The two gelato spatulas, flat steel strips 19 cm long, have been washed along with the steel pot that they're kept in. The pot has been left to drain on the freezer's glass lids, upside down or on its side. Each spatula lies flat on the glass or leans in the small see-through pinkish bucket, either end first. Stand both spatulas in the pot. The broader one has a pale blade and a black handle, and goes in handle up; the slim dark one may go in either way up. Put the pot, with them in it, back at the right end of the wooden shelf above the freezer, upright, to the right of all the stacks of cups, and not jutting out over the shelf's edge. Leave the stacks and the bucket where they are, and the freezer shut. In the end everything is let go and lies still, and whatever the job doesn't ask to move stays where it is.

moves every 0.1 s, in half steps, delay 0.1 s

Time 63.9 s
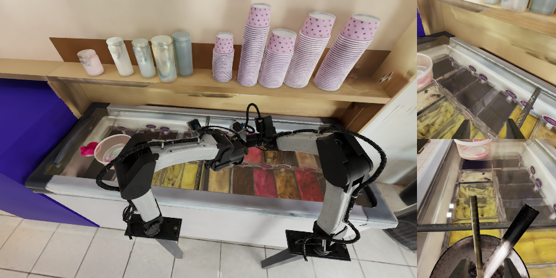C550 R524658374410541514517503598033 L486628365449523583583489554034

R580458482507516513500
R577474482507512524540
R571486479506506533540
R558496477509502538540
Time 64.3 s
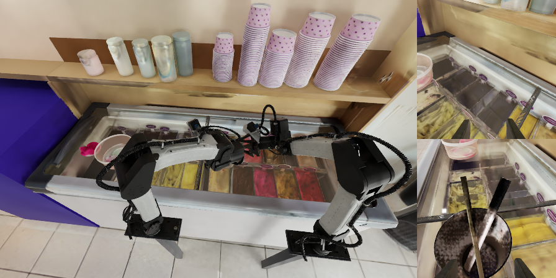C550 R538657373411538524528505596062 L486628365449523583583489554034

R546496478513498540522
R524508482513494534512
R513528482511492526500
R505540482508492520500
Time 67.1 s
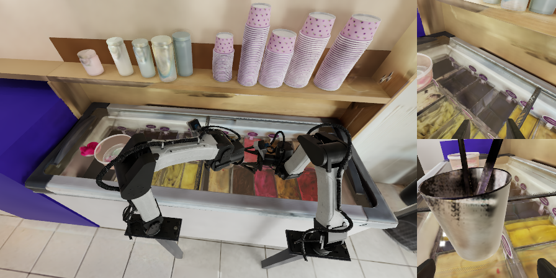C550 R544678371404513525526507596093 L486628365449523583583489554034

R502504496
R502504496
R500504497
hold
hold
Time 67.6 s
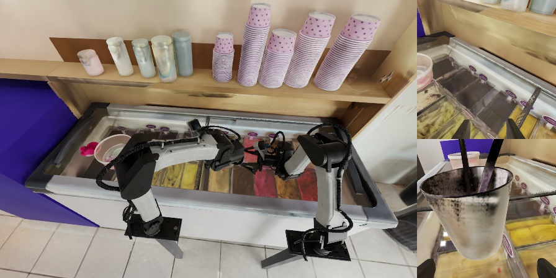C550 R544678371404513525526508596093 L486628365449523583583489554034

hold
R483504500500496500500
R465508501500490500500
R443510502503486500500
R435508510507484502500
R440504516508486503500
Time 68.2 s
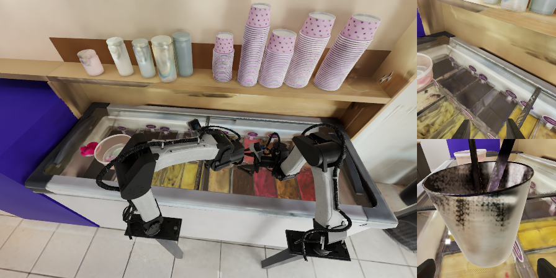C550 R538680369403514519520508598093 L486628365449523583583489554034

R450504517507490502500
R463500519507492502500
R468496519508494503500
R471498519507496502500
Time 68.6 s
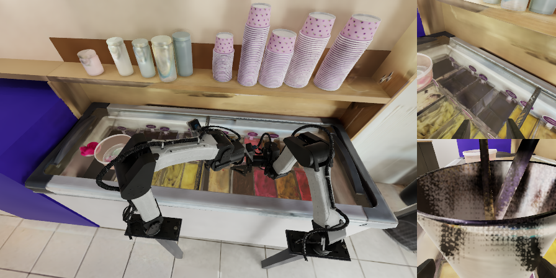C550 R530682369402512512513506599093 L486628365449523583583489554034

R473502515506496503500
R476498515506496503500
R474498514506496503500
R481494512507496502500
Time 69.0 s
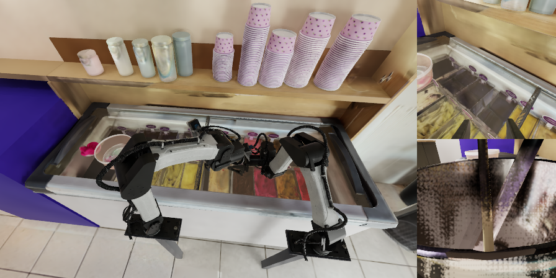C550 R527683370401512510511505599093 L486628365449523583583489554034

R488492511506498500500
R491492511
R493492510
R493492510504498502477
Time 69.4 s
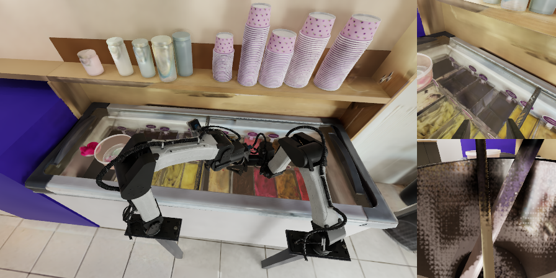C550 R526683370401511509510505599093 L486628365449523583583489554034

R493492510504498502477
R494492508504498502485
R497492508504500502485
R498492507504500502485
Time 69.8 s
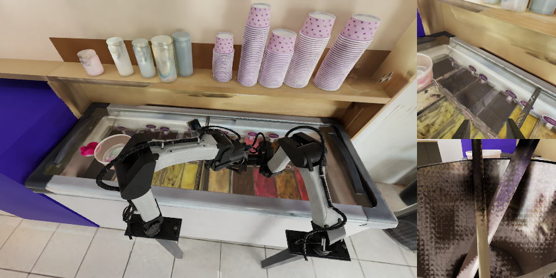C550 R525683371401511509509505599087 L486628365449523583583489554034

R500472506507500502490
R500452503511500503490
R507428502515502505490
R513402502520504506490
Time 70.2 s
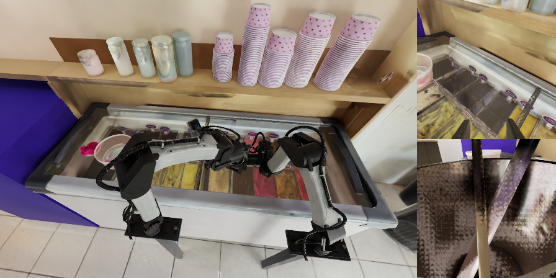C550 R525683371401511509509505599087 L486628365449523583583489554034

R537392506521510508490
R559390513521518508490
R579404519518524507490
R593414522515528505490
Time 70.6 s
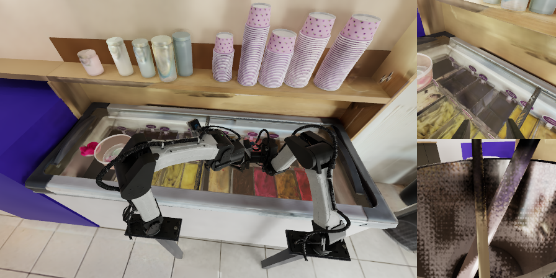C550 R528675370401511511512503599087 L486628365449523583583489554034

R593414525515530505490
R590410522518530505490
R587410522518530505490
R589418520514530503490
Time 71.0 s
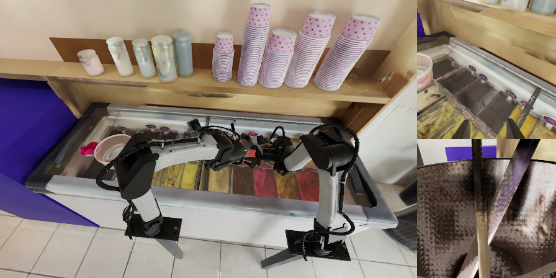C550 R542668373403510524524501597087 L486628365449523583583489554034

R590422519511530503490
R592422518511530503490
R590424516508530503490
R592426515508530503490
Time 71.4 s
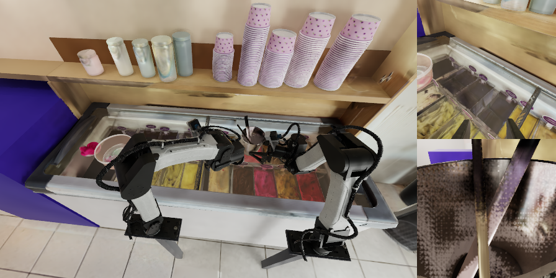C550 R555661376407509537537499593087 L486628365449523583583489554034

R590428513507530502490
R590430510507530502490
R589432509507530502490
R590434508506530503490
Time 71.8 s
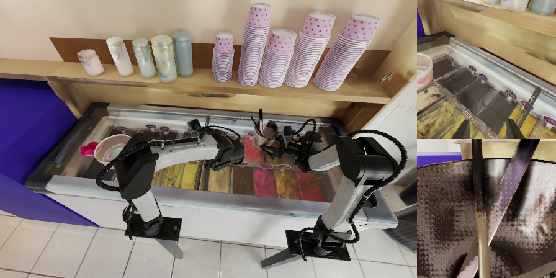C550 R568654379413508549549498587087 L486628365449523583583489554034

R590436508504530502490
R590436508504530502490
R589434506506530500490
R589432506507530502490
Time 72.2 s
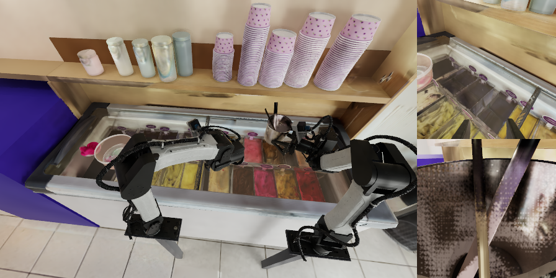C550 R581648381420508560560499580087 L486628365449523583583489554034

R590430510508532500490
R592426512508532500490
R592420515510532499490
R594412518513532499490
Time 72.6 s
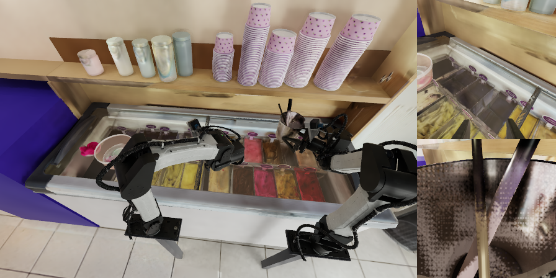C550 R594645382428509569570502572087 L486628365449523583583489554034

R596406519514532497490
R596406516516532496490
R596408513514532495490
R595406512514532495490
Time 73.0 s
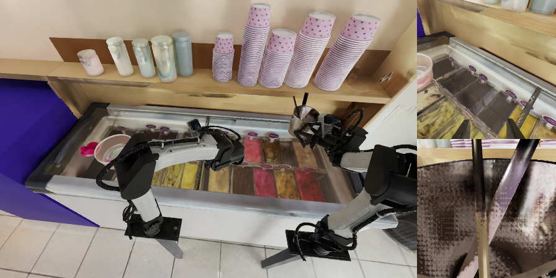C550 R607639385438509578578503562087 L486628365449523583583489554034

R595406512514532495490
R595404512514532495490
R596402511514532495490
R596402508513532493490
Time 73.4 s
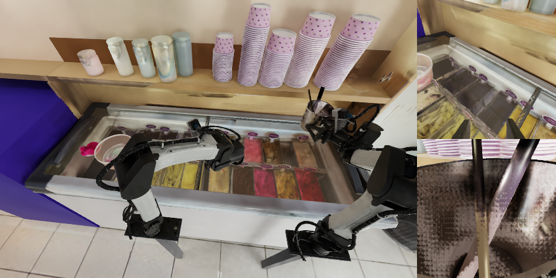C550 R620634388448509585586503552087 L486628365449523583583489554034

R596400508513534493490
R595402506513534493490
R596404505513534493490
R597404506513534493490
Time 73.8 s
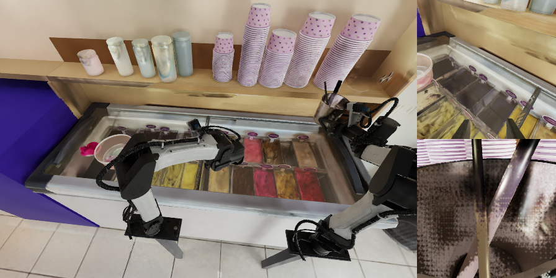C550 R634627390460510591592503540087 L486628365449523583583489554034

R600406506513534493490
R600412506513534493490
R602420508510534496490
R605430508509534497490
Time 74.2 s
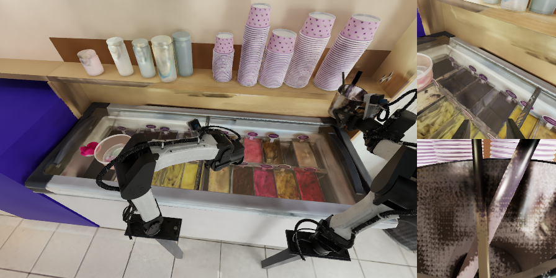C550 R646617392471508595596500529087 L486628365449523583583489554034

R606432509506536497490
R606428506507536496490
R606424506507536496490
R603422504509536495490
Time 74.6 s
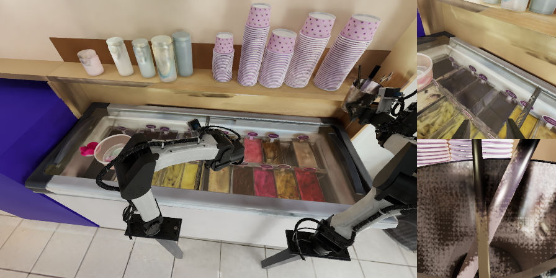C550 R659613395483509598599501517087 L486628365449523583583489554034

R579432499509530495490
R572436497509526495490
R565438496511524495490
R567434497513524493490
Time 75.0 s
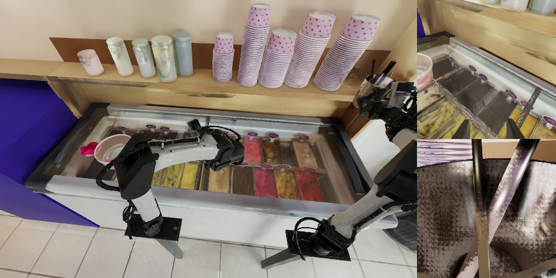C550 R669609397493511599600502506087 L486628365449523583583489554034

R562434493511524492490
R555432491513522490490
R547430491513518490490
R544432491514518489490
